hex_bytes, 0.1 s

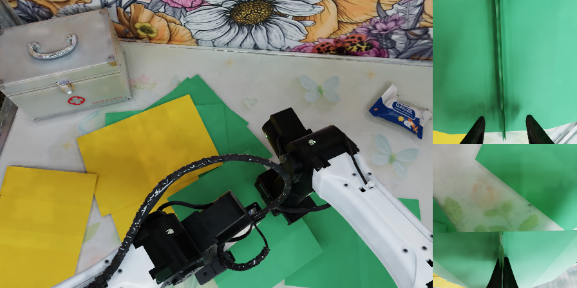R 105 682 158, -20 97 -12, 53 0 -85, 2. L -8 672 83, 22 97 13, 51 0 -86, 47. Camera 772, 0 92 40, 100 0 0

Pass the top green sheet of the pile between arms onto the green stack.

8AF8787E07A48056AEFFF7B88037A47F480A807665
